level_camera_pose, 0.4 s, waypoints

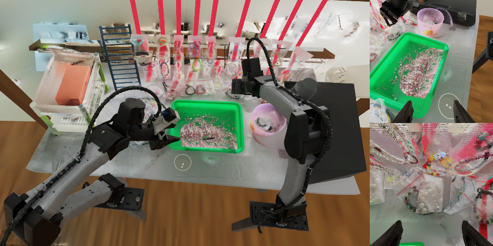R 278 770 613, 6 80 59, 100 -4 -5, 75. L -22 662 329, 81 53 25, 31 -2 -95, 51. Camera 871, 2 87 48, 100 -2 0
R569693403506580559600496495075 L494666332581553525531498405051

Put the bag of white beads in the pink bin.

R568700405511576564599499484076 L494666332581553525531498405052
